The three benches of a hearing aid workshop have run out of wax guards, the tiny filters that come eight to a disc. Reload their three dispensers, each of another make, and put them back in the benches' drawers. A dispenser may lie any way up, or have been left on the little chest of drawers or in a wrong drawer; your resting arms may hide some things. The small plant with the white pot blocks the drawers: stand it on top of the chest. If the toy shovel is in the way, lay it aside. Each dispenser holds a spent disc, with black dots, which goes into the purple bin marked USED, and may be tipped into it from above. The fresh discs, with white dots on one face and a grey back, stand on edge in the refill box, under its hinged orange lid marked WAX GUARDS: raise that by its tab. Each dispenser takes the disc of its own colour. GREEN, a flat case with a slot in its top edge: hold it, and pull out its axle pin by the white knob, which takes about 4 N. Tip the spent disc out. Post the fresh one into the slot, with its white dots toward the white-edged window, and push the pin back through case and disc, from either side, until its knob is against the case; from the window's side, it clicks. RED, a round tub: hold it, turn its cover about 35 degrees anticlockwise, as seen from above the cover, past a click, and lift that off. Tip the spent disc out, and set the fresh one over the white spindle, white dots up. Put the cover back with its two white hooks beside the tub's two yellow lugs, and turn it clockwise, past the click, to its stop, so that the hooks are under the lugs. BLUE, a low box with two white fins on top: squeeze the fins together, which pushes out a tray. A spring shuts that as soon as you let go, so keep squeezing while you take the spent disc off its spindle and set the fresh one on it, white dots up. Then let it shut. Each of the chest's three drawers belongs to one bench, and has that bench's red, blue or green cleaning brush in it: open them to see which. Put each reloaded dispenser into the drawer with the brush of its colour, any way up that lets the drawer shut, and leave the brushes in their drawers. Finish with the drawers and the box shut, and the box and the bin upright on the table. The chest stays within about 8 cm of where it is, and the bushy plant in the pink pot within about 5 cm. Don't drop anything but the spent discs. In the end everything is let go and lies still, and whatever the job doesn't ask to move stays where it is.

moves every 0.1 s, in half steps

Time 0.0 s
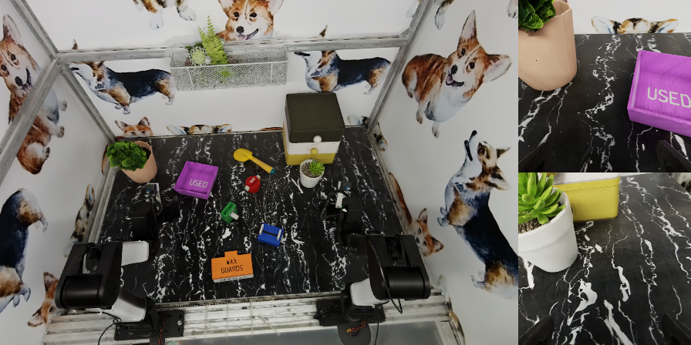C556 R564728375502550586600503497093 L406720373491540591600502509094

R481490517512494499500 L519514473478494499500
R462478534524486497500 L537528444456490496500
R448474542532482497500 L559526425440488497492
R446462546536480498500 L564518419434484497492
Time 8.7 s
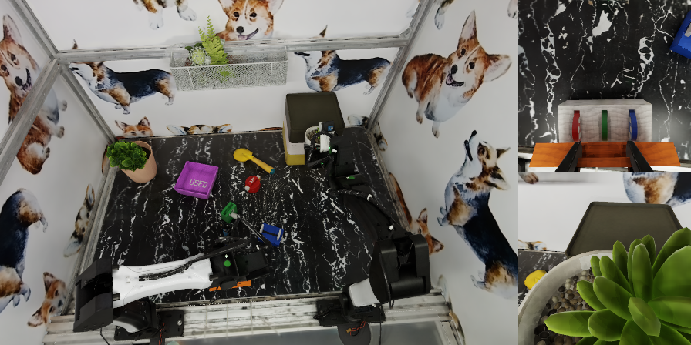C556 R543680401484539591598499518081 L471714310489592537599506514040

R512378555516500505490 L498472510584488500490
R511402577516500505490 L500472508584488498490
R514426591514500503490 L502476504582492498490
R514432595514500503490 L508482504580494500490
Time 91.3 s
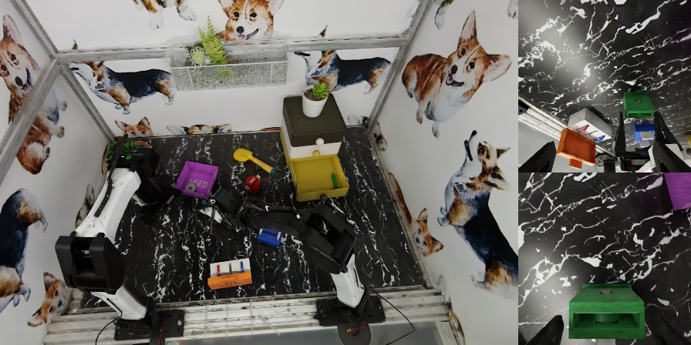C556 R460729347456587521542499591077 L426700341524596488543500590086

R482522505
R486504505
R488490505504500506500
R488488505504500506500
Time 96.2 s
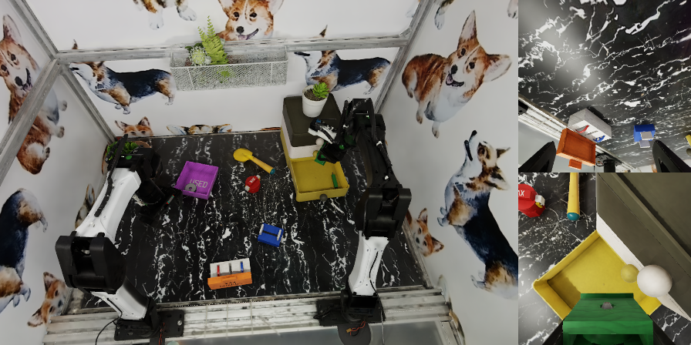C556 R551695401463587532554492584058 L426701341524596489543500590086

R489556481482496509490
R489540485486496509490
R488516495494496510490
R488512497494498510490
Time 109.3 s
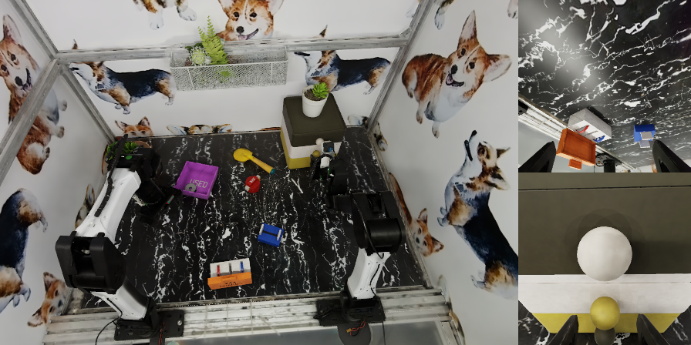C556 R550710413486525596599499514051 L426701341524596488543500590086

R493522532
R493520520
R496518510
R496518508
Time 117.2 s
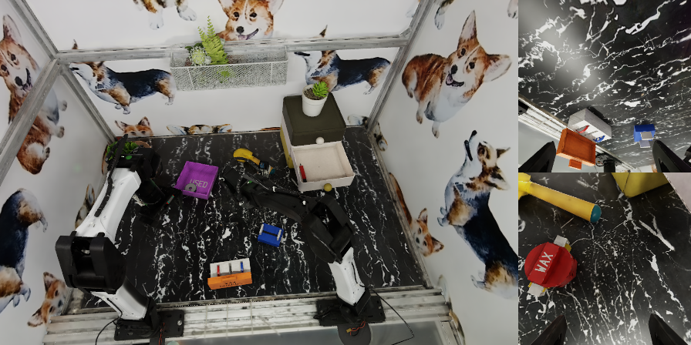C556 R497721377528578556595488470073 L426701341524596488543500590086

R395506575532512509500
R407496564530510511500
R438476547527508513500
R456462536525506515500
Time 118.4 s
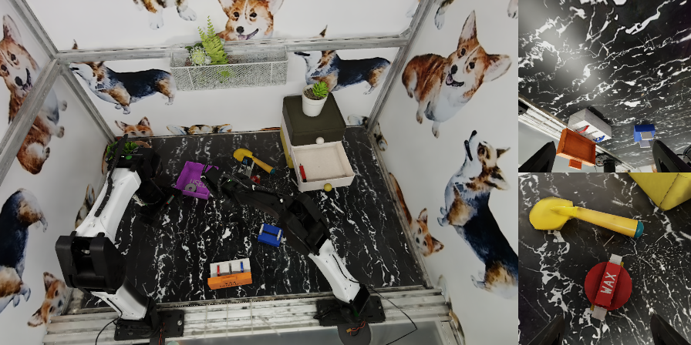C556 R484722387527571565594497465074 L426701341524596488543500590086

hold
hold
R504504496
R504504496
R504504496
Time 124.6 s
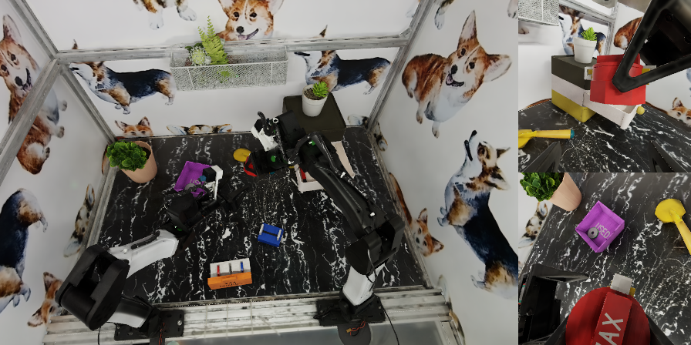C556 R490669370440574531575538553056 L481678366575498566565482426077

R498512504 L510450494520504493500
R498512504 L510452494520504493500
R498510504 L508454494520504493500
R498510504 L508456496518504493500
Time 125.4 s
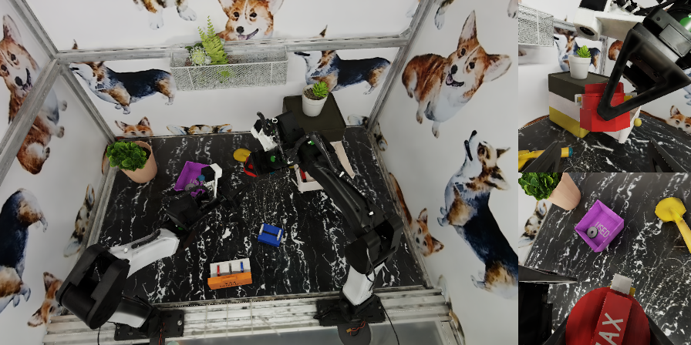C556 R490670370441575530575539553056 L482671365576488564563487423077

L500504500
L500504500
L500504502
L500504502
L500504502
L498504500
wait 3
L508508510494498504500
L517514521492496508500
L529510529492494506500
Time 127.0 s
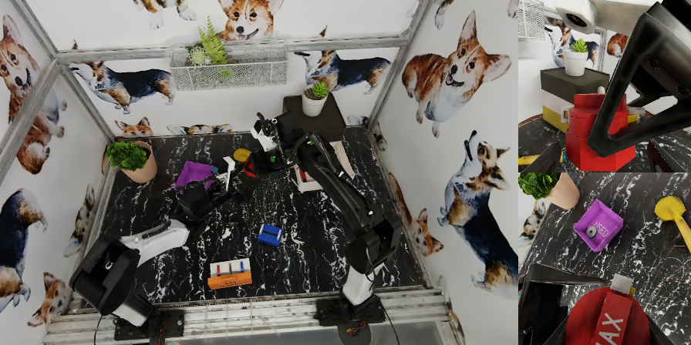C556 R490671371441575530576538553056 L491672371577493563562486423077

L527496531500496502500
L515498521
L505502514
L500506508
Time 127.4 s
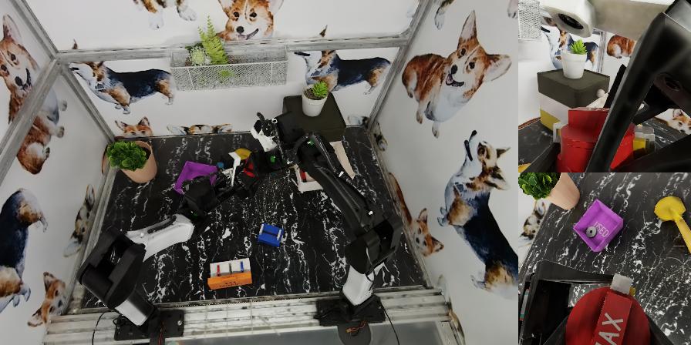C556 R490671371441575530576538553056 L494671373577493563562486423077

L498506506
L498504506
L498502506
L498502506500496500466
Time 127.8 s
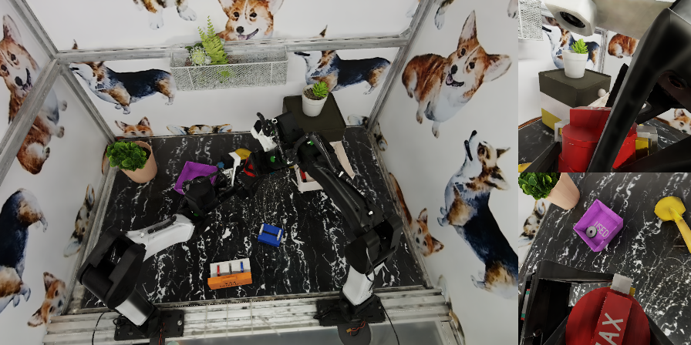C556 R490671371441575530576538553056 L493672374577493564563486423068

L500502504500496500466
L500500502500498500483
L500500502500498500487
L500500502500498500487
L500500502500498500487
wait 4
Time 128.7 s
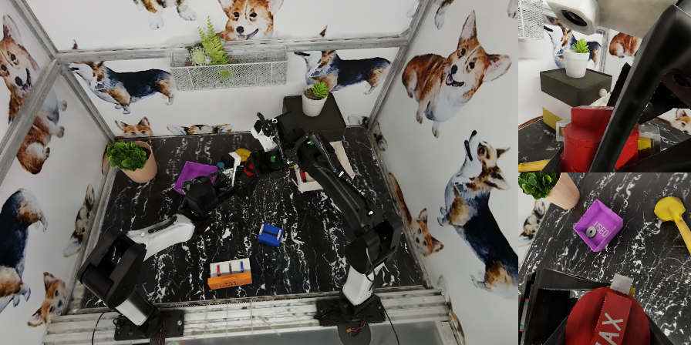C556 R490671371441575530576538553056 L493672374576493565563486424056

R502502494498498498521
R505508486494496498521
R521486477494496498515
R538466466494498498500 L498488498
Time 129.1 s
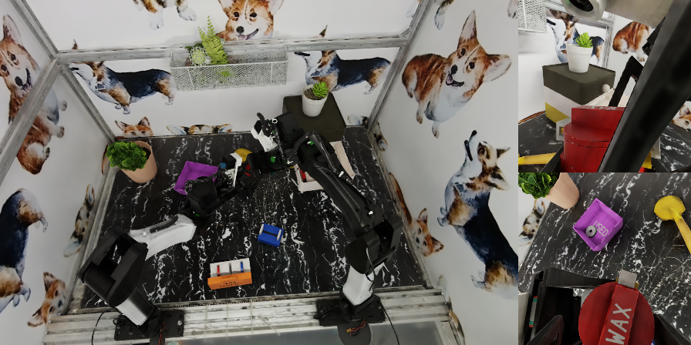C556 R491671370442576530576538553076 L494674375575496566565485426056

R545448468 L500472490512506497490
R547432474500500502500 L505462486520510497490
R526456495500502504495 L496474492532512501490
R505496512498504502495 L486488499542512506490
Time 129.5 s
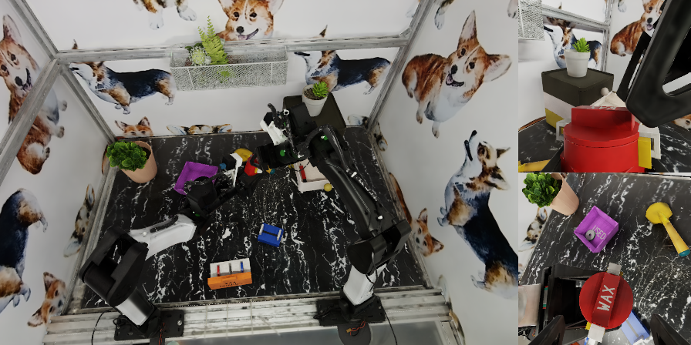C556 R496663371441574533577538551073 L494672375576492565564491424056

R485536527490506500482 L463536524545510516490
R470560543488510501485 L446580542547506526490
R459582556484514501478 L436614551541504532490
R457592562482514501486 L436626549537504532490
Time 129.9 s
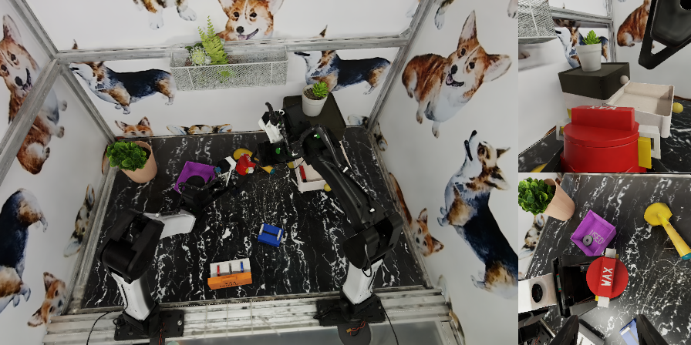C556 R494667375441574534578541546050 L486684384576491564565510425056

R462580554484512499486 L448598536529506525490
R464568544488510499493 L461568524525506517490
R469552531492506500500 L484516505522508509490
R469542521 L498482496522510501490
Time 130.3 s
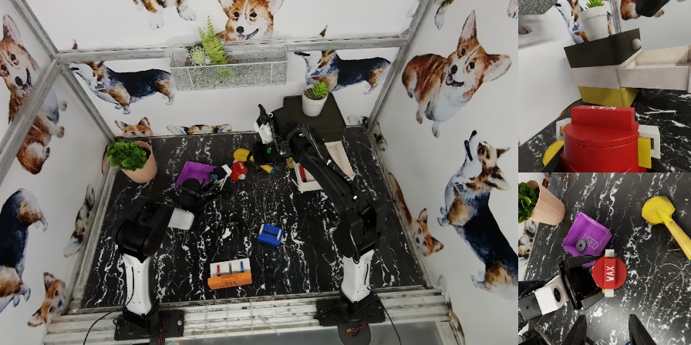C556 R488678383443576532581545539037 L477702391576497565564523427056

R471544513496500498500 L504470490518510499490
R472556507494498494500 L502476492512508499490
R480554503492498494500 L500486492508506498490
R490548502490498494500 L500490492506506498490
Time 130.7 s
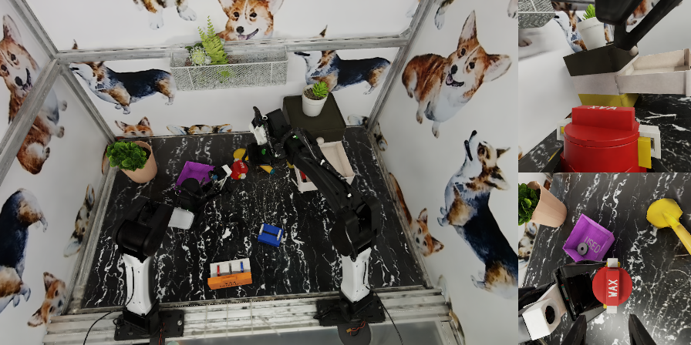C556 R485681384442575532580545539037 L478700390577493563562527426056

R496536500492500494500 L498492494504504498490
R498528500494500494500 L498496496
R498528500494500494500
R498528500494500494500
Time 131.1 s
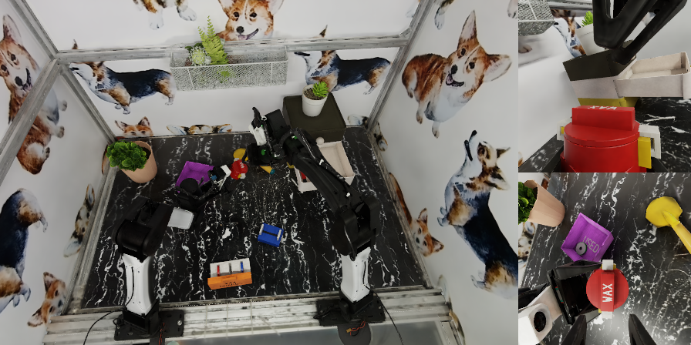C556 R485682385443575532581545539037 L478698389578492562561528426056

R498526498494498496500 L500504500
R498518498494498496500 L498504500
R500510496 L498504500
R500504494 L498504500
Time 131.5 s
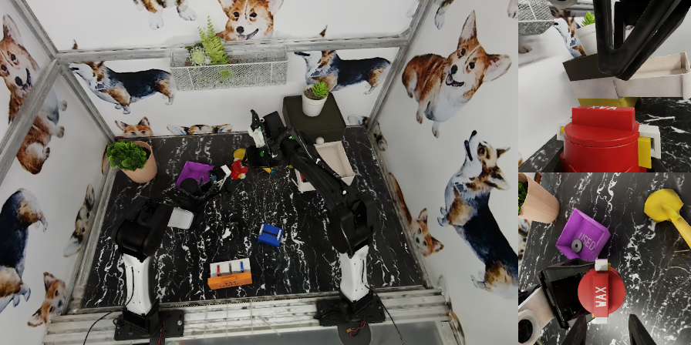C556 R484686385444578530582544538037 L478698389578492562561528426056

R500496496 L500504500
R500492498 L500504500
R500492500
R500490500
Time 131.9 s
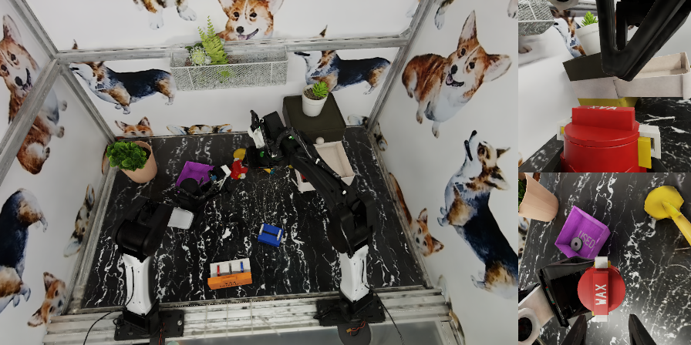C556 R484686384445578529582544538037 L478698389578492562561528426056

R500494500 L500504498
R500496500 L500504498
L500504498
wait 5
R488504505504500502500
R477512511506502502500
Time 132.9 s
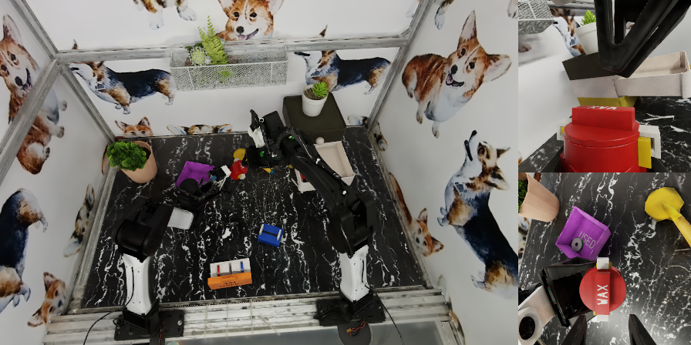C556 R484686384444578530581544539037 L478699389578492562561528426056

R469524515
R465538516502502500500
R471554515496502498500
R477564515494502496500
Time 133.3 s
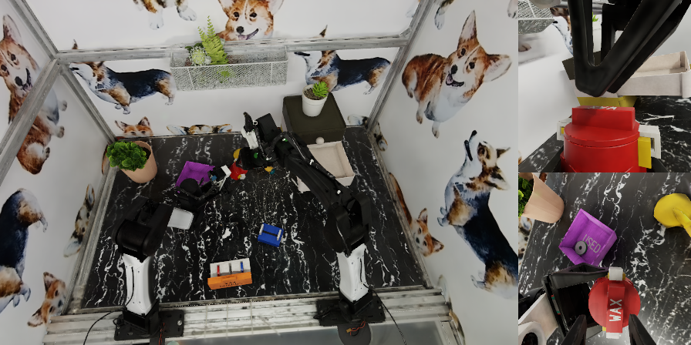C556 R479689385443577530580543541037 L478699389578492562561527426056

R487548511494504496500
R494530510
R498520506
R498516506
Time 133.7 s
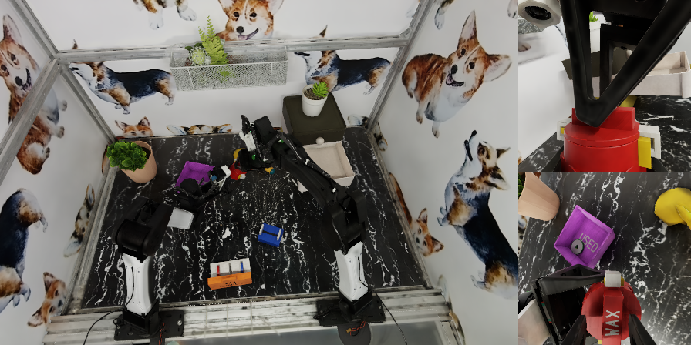C556 R478691386444578529581543541037 L478699389578492562561527426056

R498516506
R498516506
R498516506498504500470
R500514502498502500470
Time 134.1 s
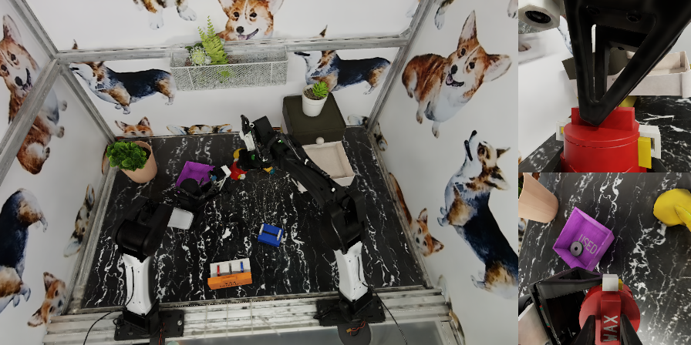C556 R478692387445578530581543540018 L478699389578492562561527426056

R500512500498502500485
R498506498498500500491
R498504498500500500491 L500492502
R498502498500498500491 L500492502
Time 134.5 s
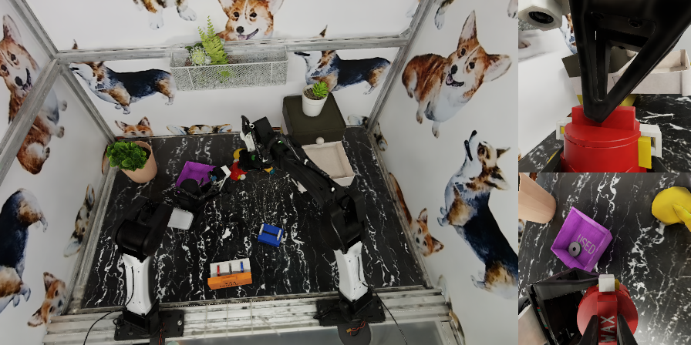C556 R478693387445578530582543539016 L478700389578493562561527426056

L500492502
L502492502
L502492502
L500492502
L500492502
L500492502
L502492502
L502492502
L500492502
L500492502
L500492502
L502492502
L500492502
L500494500
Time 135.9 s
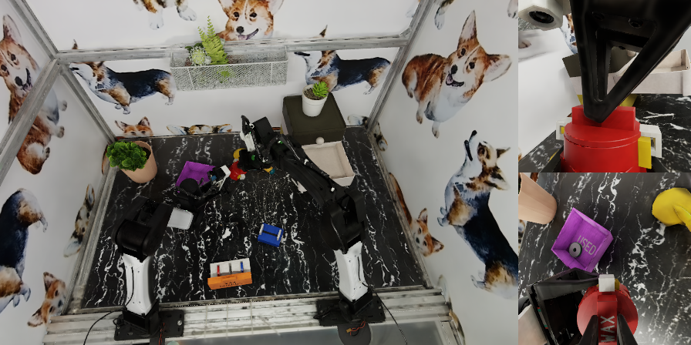C556 R478693387445578530581543539016 L477700389578493562561527426056

L500494500
R500496498508484502490 L500494500
R498488498516468505490 L500494500
R498494496522458505490 L500494500
R496500492522454503490 L502496500
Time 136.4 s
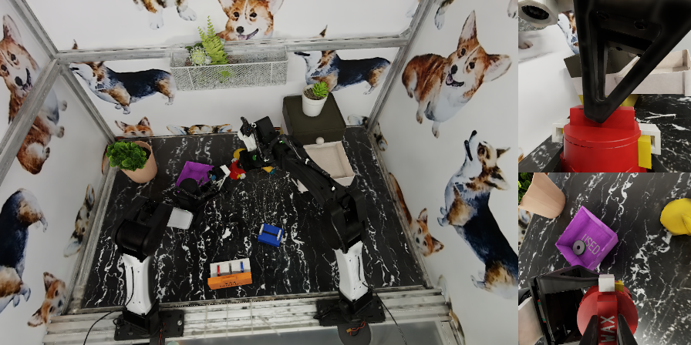C556 R477693387441575529576542549016 L477699390578493563562527426056

R499502488522454501490
R501500486522452501490 L502494498
R501502484522452501490 L502496498
R501504482520452501490 L502498498
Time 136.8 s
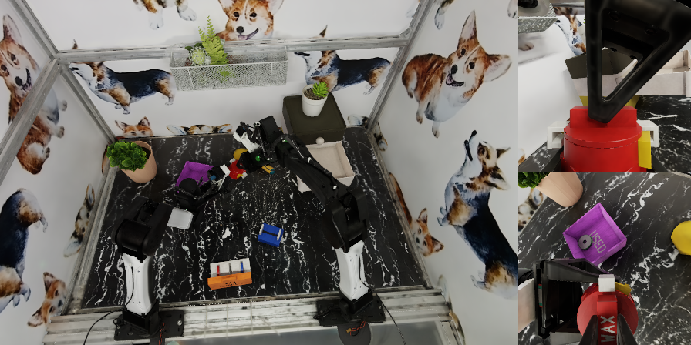C556 R477692387434571524561533572016 L477699390578492563562528427056

R501508484518454501490
R503510484516456501490
R502512490510464500490 L502504500
R502512494506470500490 L502504500
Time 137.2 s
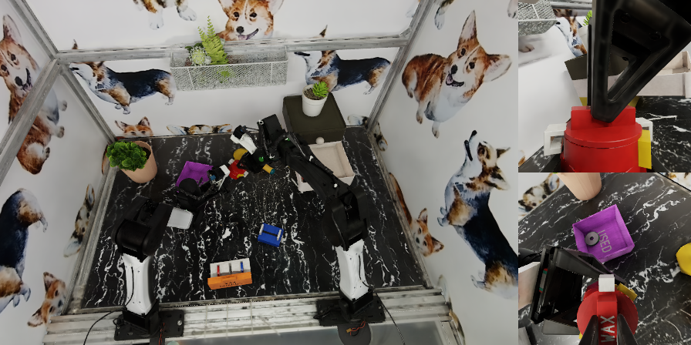C556 R477692387429568518546525585016 L477698390578492562562528427056

R502512494500480500490 L502504500
R504512494498488500490
R504512490494494498490
R507514488490496498490
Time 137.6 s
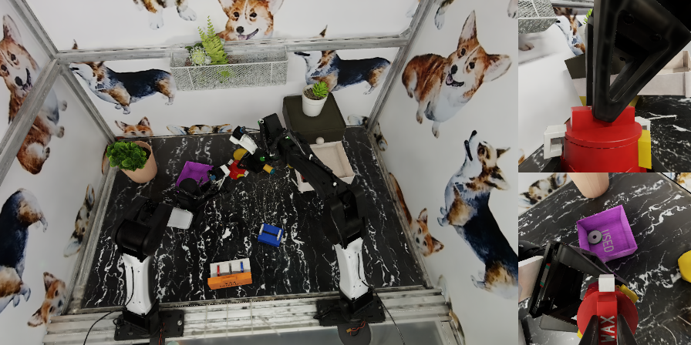C556 R477692387428568516540522589016 L477699390578492562562527426056

R511506486490498498490
R515500487488498497490
R519490487488498497490
R523480487488498497490
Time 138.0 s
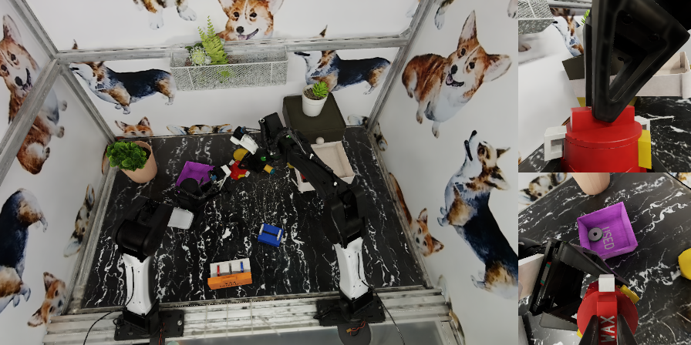C556 R478692386429569514540522589016 L478698389579492561561527425056

R522466495492500502490 L496502502
R524456501494502504490 L494506502
R520460501496502506490 L492510502
R514468501496502506490 L494516502494498504490
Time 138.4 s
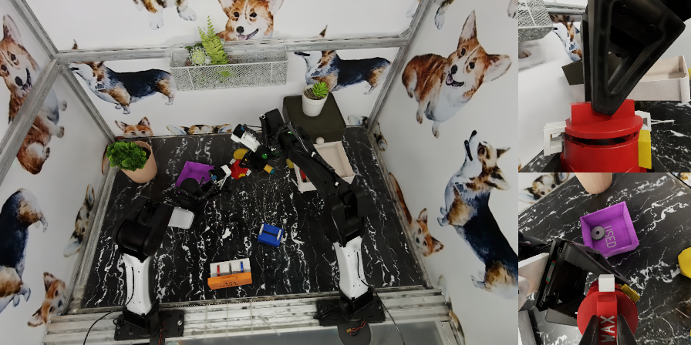C556 R479689385429570512539523589016 L479697389579490560560529426056

R512476501496502506490 L494516502494498504490
R512476505498504506490 L494516502494498504490
R512476507498504504490 L494514500
R512476507500504504490 L494510500
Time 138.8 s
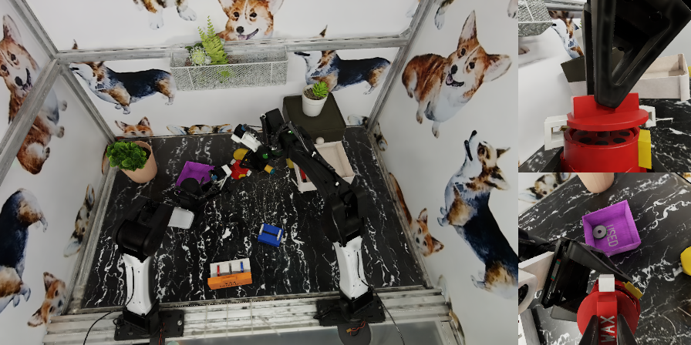C556 R480688385429570512539524589016 L479698389579492561560527425056

R510478506 L494508500
R506486504 L496504498
R500490500 L498504498
R498490498
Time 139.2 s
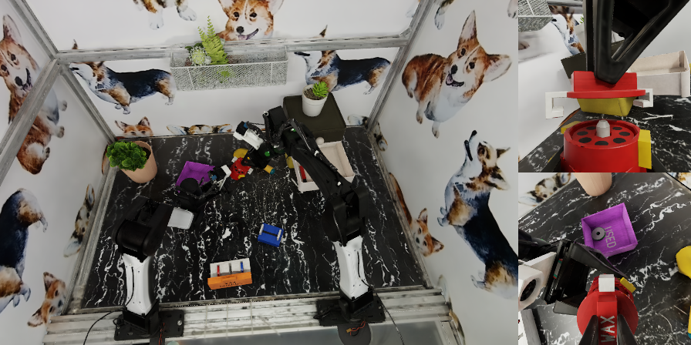C556 R481687386429569512539525589016 L478699389579493561561527425056

R498494500
R498494500 L500496498
R498494500 L500496498
R498496500 L500496498
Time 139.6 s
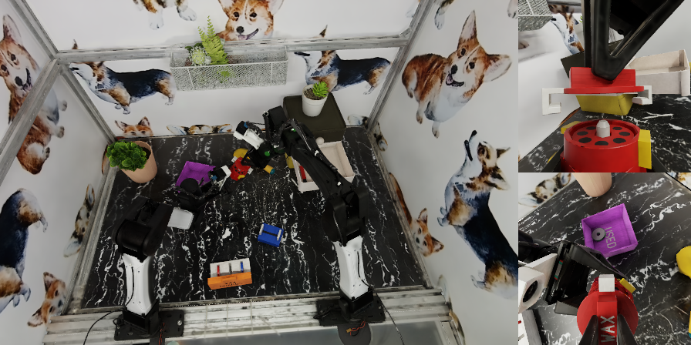C556 R481686386429569512540525588016 L478700389579493561561527425056

R500496500 L500494500
L500494500
L500494500
L500496500
hold
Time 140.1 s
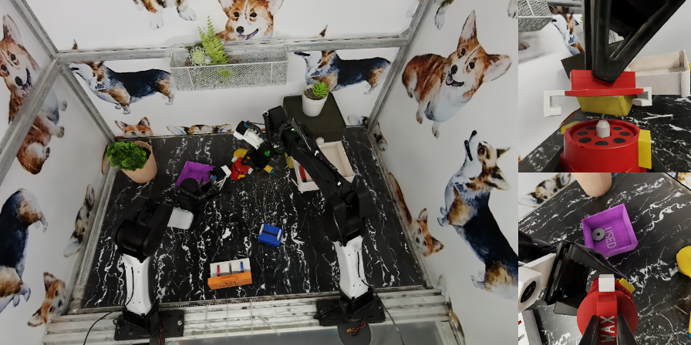C556 R481686386429569512540525588016 L478699389579493561561527425056

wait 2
L474502501497502516490
L446506502495502532490
R502500498504496498490 L408516506492500546490
R504502496506494496490 L390532505492500554490
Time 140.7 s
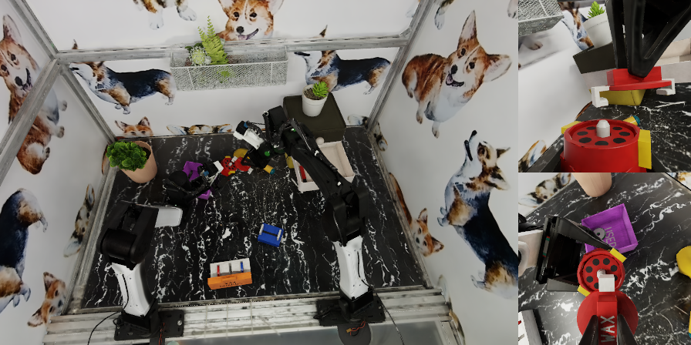C556 R481686386429569512539525588016 L467695392576502565560537429056

R511534486509484486490 L386568505485502557490
R515564477511476474490 L388590503481504557490
R524600465514464463490 L390598507484506555490
R534622459516456455490 L387590509488504552490
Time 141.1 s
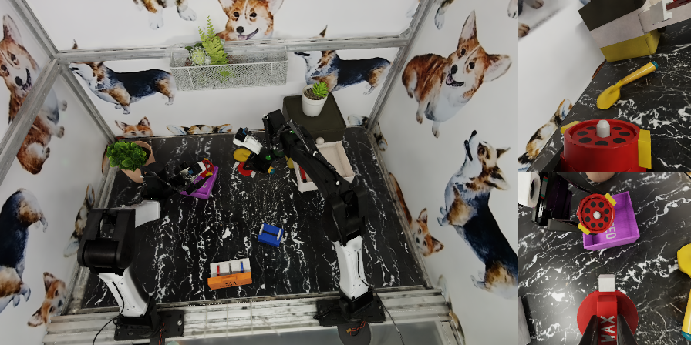C556 R483693384433574509531517593016 L445704395568525569553550431056

R534632459522450451490 L391572511494504548490
R536636464524448449490 L397566513496502546490
R536638464522448451490 L424554509496500546490
R533634467522450453490 L444546503494498548490
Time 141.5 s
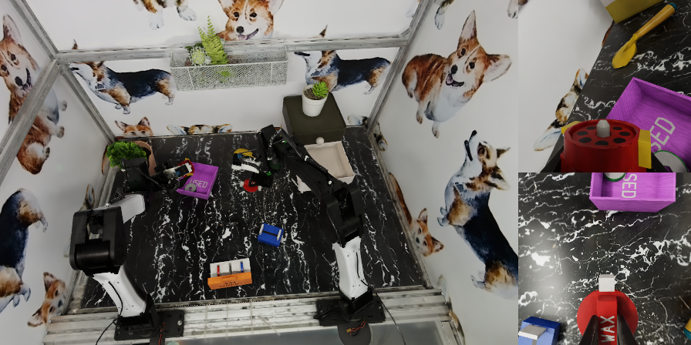C556 R487708378446584503513505599016 L428708398558536573543562435056

R527628471516460463490 L460546496489492564490
R521624473509468468490 L462538492489486578490
R517610483503480478490 L468522491488482594490
R515598489501488482490 L472512489487482602490
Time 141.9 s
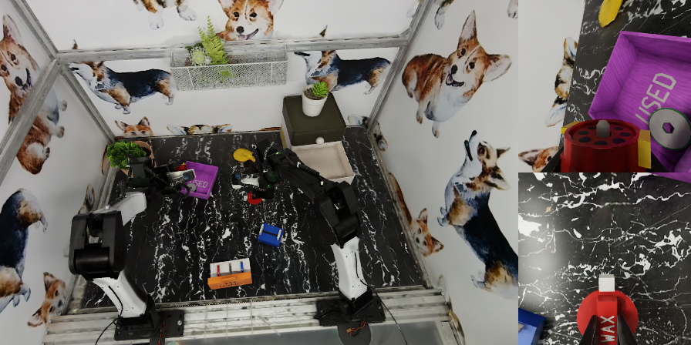C556 R490723373458591500496498600016 L423714397537556574524572434056

R517586489497492486490 L472506493490480600490
R517576485495494486490 L466508492488480598490
R515560487493496488490 L470500493490480590490
R513550487495496488490 L478484495494480584490
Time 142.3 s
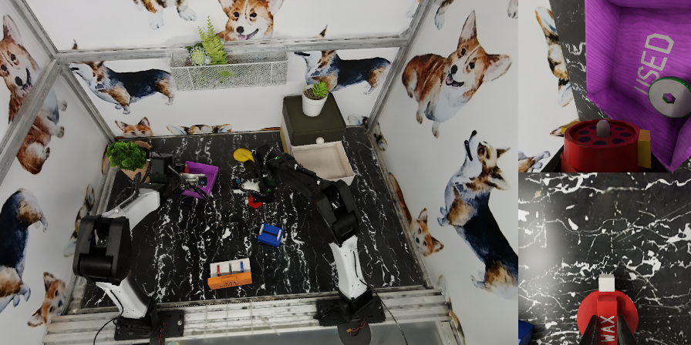C556 R490729373459591500495498600016 L422714397498567574490574433056

R513542487494496490490 L488476497499482574490
R513540485492496490490 L494474500499484568490
R515540483493496488490 L496478502499486558490
R515540483493498488490 L498486504498486552490
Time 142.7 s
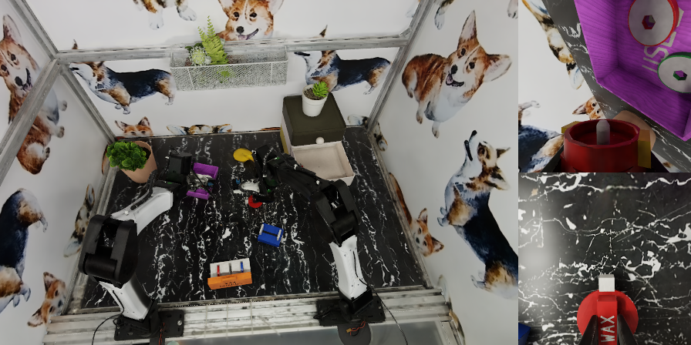C556 R491731373460592500494497600016 L424708397475560576470570435056

R513536485492498490490 L502502502494490542490
R511526486494498492490 L508518502493492532490
R506510492 L504526500491494522490
R504508494 L500526502491494514490
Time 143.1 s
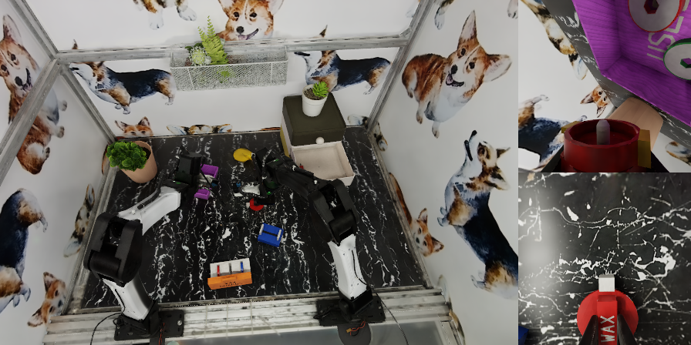C556 R491733372462593498493499600016 L425707397465556575463565434056

R504506494 L498524504492496510490
R504506496 L500522504492496508490
R502506496 L502524504492498506490
R502506496 L502526504492498504490
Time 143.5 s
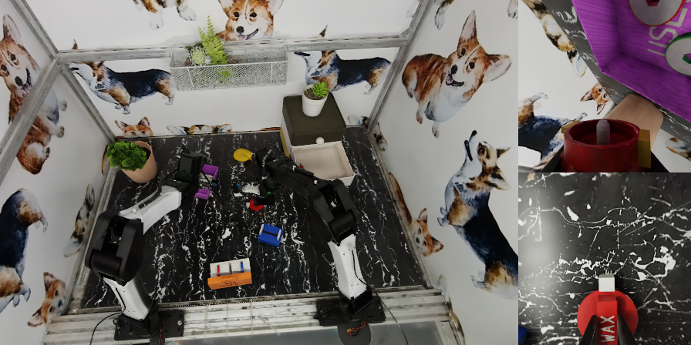C556 R491733372462593498493499600016 L425707397463555574462564433056

R502506496 L504524502492500504490
R502506496 L504516498494500502490
R502506496 L502504500
R502504496 L502498500
